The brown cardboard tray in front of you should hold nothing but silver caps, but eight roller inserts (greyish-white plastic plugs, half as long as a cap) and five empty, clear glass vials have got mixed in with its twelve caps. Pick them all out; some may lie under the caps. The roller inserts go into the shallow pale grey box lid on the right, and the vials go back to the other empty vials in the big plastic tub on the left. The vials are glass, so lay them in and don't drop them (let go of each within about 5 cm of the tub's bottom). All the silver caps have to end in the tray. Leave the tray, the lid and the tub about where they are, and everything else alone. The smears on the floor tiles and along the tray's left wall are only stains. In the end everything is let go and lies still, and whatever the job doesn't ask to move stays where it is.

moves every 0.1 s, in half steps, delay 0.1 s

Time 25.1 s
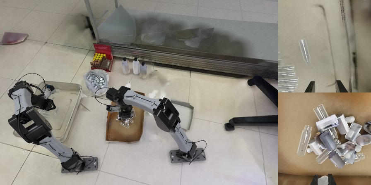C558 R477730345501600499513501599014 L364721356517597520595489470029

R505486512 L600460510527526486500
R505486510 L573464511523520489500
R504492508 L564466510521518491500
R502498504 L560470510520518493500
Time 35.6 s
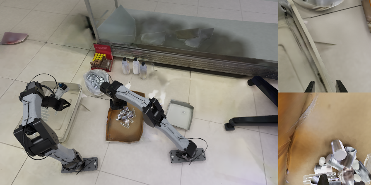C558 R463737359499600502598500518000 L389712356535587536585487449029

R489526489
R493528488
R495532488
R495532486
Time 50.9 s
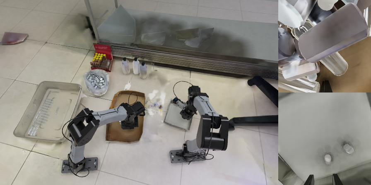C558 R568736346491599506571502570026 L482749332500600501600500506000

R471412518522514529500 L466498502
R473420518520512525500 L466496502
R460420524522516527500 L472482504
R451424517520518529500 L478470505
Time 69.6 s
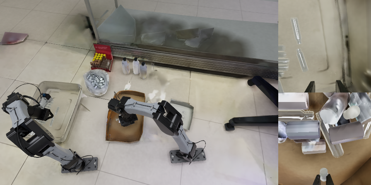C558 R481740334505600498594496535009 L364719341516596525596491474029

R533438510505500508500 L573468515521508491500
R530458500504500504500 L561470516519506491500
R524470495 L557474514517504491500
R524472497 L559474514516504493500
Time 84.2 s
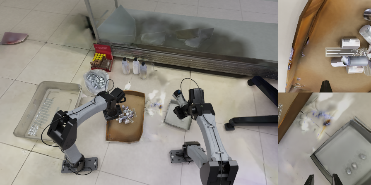C558 R549711344466585539587514547026 L458733342500600501595500532000

L492504471498560502500
L492504469498560502500
L494506470498560502500
L494510474498560504500
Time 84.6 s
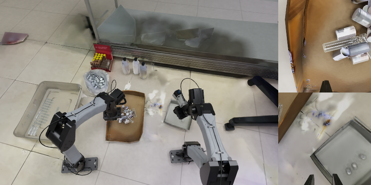C558 R549711344466585539587514547026 L458732340500600501600500508000

L495514476498560504500
L497518482498560504500
L497520484498560502500
L497522488498560502500
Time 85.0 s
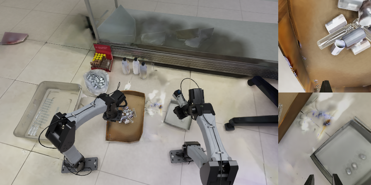C558 R549711344466585539587514547026 L459733338500600501597501477000

L497524490498562502500
L498526492498562504500
L498528494498562504500
L498532494498560504500
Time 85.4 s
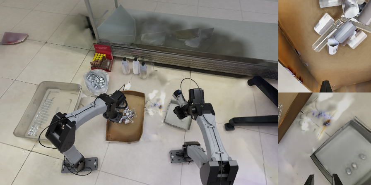C558 R549711344466585539587514547026 L459733338500600502589501454000

L496536494498560506500
L496538492496560506500
L495538490496560508500
L495538490496562506500
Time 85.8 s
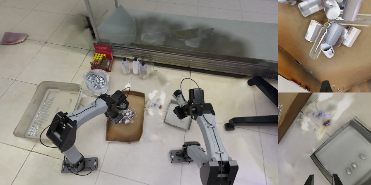C558 R549711344466585539587514547026 L460734339501600503570501429000

L495538490496562506500
L495542490496546506500
L495544490494532506500
L493544488494520508500
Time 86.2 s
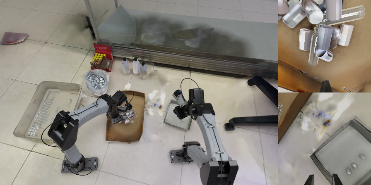C558 R549711344466585539587514547026 L461736340502600504551502414000

L491542487494512506500
L491542485494508506500
L491538485494506506500
L491538485494504506500
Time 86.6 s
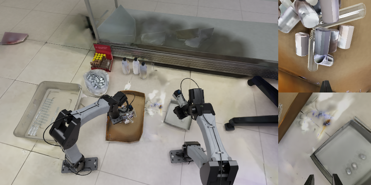C558 R549711344466585539587514547026 L461739340502600503546502411000

L491534485496504506500
L489530485494502506500
L489528485494502506500
L491528485494502506500
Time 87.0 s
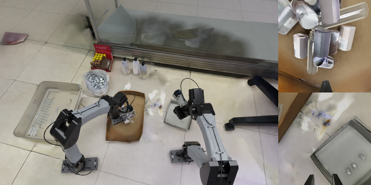C558 R549711344466585539587514547026 L461740340502600503546502411000

L491526485494502506500
L491526485496502506500
L493520488496502504500
L495512492
L498506498
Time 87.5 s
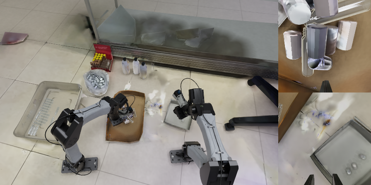C558 R549711344466585539587514547026 L460743338500600501545501411000

hold
hold
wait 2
L498508498
L494518494498500502500
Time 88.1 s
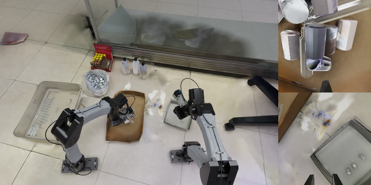C558 R549711344466585539587514547026 L460744338500600501545501411000

L496520496
L500518500500500500500
L504508504
L504500504
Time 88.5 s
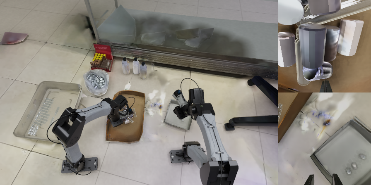C558 R549711344466585539587514547026 L460747338500600500545501411000

L508498504
L512498507
L517496511
L521492517
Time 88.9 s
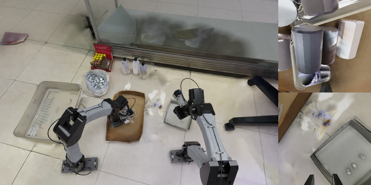C558 R549711344466585539587514547026 L460748337499600499544500410000

L527488522
L529484524504498496500
L521470519504498496500
L513456517504496496500
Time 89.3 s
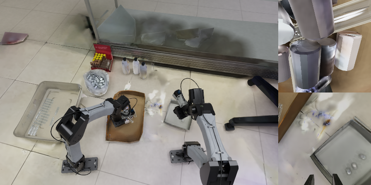C558 R549711344466585539587514547026 L462749338499600499543500410000

L507438512504496496500
L507420514506496496500
L511420519510496493500
L514422525513496491500
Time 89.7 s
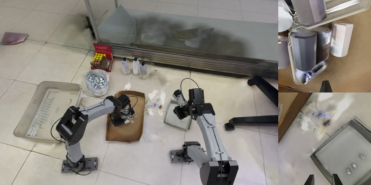C558 R549711344466585539587514547026 L461745337495600495543498410000

L513440521511496491500
L511456519510496493500
L509462517510496493500
L509462517508494493500
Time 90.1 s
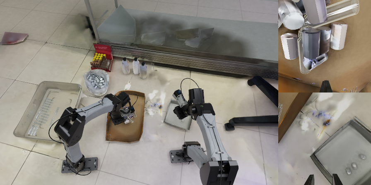C558 R549711344466585539587514547026 L462740338496600497543498410000

L509462517508496493500
L509462517508496493500
L509468515508496493500
L504482508506496496500
L500494502
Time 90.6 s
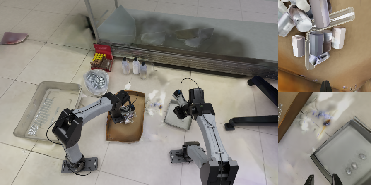C558 R549711344466585539587514547026 L463736339500600500543501410000

hold
hold
hold
L514498505500488500500
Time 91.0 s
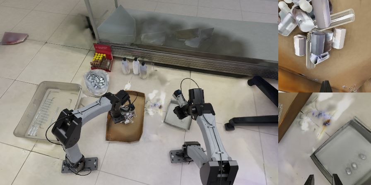C558 R549711344466585539587514547026 L464735339500600501544501410000

L530494508500476500500
L545494515500464500500
L553504511496456502500
L556514509492452504500
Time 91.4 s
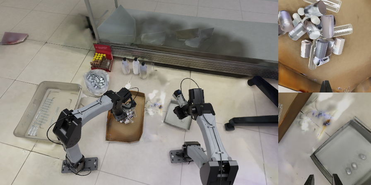C558 R549711344466585539587514547026 L467731342502600504552502415000

L554514509494448504500
L556512509494448502500
L556512509494446502500
L555522513494446504500
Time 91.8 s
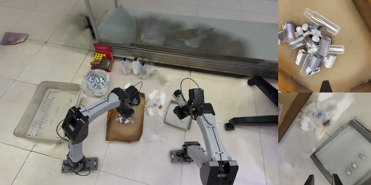C558 R549711344466585539587514547026 L478729345501600503573501432000

L555530515494446504500
L545544515494450504500
L533552512494454504500
L521552509494462504500
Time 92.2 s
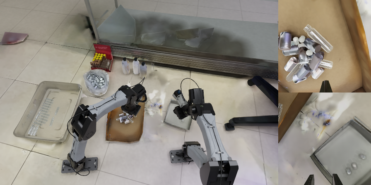C558 R549711344466585539587514547026 L486730348501600503588500452000

L514544505494474504500
L514542503496484504500
L514542505496488502500
L514544505496492502500
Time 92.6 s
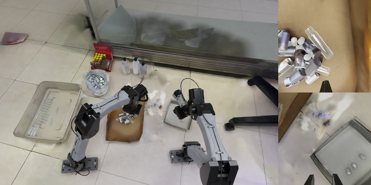C558 R549711344466585539587514547026 L487733350500600502594501465000

L510544503496494504500
L508544500496496504500
L508542500
L506542498
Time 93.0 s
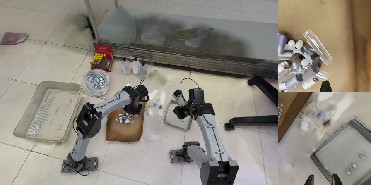C558 R549711344466585539587514547026 L488736350500600502595501468000

L504542496
L502540494496502504500
L500540492494502506500
L499540490494502506500
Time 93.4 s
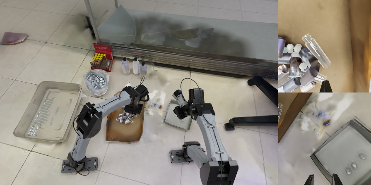C558 R549711344466585539587514547026 L489736351501600503595500469000

L497540490494502506500
L497540490494502506500
L495536488494502506500
L495526490494502506500
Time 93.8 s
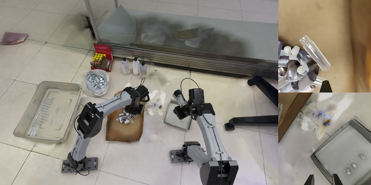C558 R549711344466585539587514547026 L489739351501600502595500469000

L498512494
L500504498
hold
hold
